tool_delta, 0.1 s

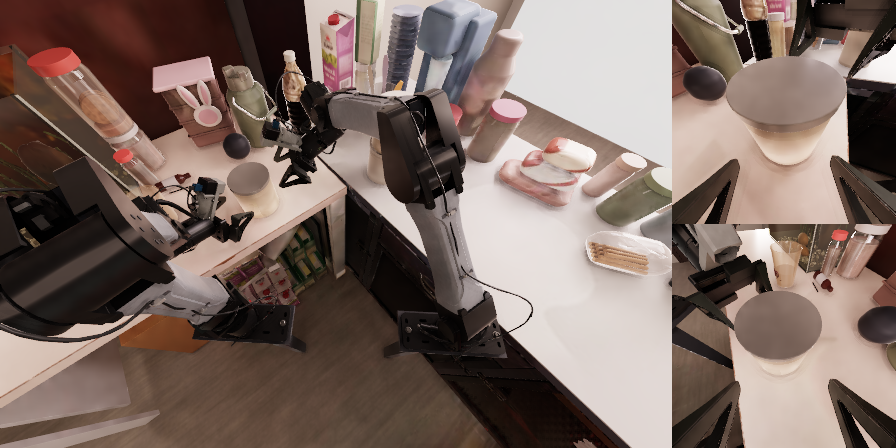R -158 458 442, -79 57 -21, -27 -2 96, 91. L -273 498 354, 45 41 79, 86 3 -50, 92. Camera 563, -2 86 52, 100 3 0

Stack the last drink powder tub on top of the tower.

R491491553505499503501 L502496536492500499500
